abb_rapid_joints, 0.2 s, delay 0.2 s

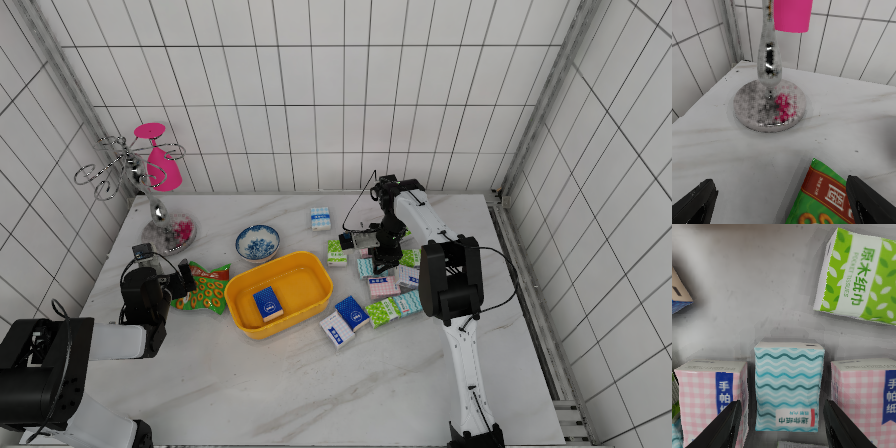R joints 13 140 125 -74 -14 -85, 457 -159 48, -5 25 -97, 99 14 -2, 61. L joints 2 91 25 45 -12 -8, 399 349 101, 90 23 -36, 26 -96 5, 93. Camera -123 -68 878, 65 1 -76, 0 -100 -1
T_ROB_R: MoveAbsJ [12.7,140.3,124.9,-74.2,-14.4,-85.0], vmax, fine, tool0;
T_ROB_R: g_MoveTo 60.8;
T_ROB_L: MoveAbsJ [1.7,90.5,24.6,44.5,-11.9,-8.3], vmax, fine, tool0;
T_ROB_L: g_MoveTo 93.4;

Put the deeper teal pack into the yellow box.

T_ROB_R: MoveAbsJ [13.7,142.1,124.2,-71.4,-14.4,-83.5], vmax, fine, tool0;
T_ROB_R: g_MoveTo 59.5;
